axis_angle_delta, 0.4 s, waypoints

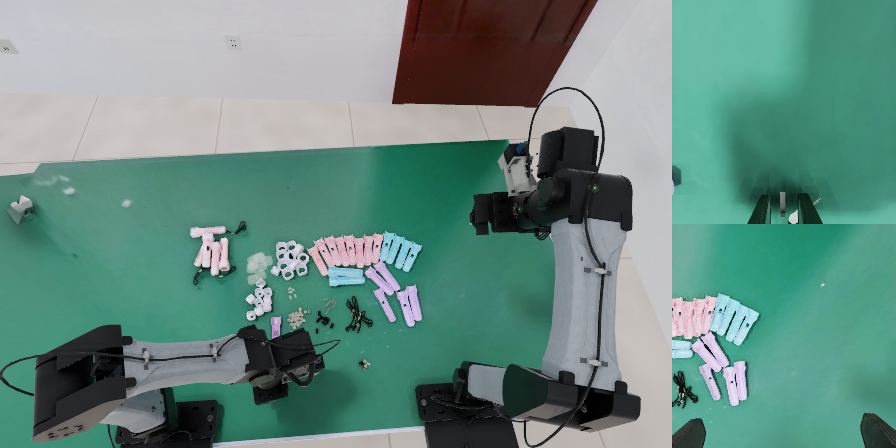R 270 -354 315, 45 1 -89, -1 -100 -2, 92. L 65 97 13, 0 1 -100, -98 -19 0, 17. Camera -85 -31 900, 52 -3 -85, -7 -100 0

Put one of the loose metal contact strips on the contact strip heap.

right position: 0.0 0.0 0.0
left position: 0.1 -0.1 -0.1; rotation: -0.89 -0.45 0.10 0.7; gripper: 1.2
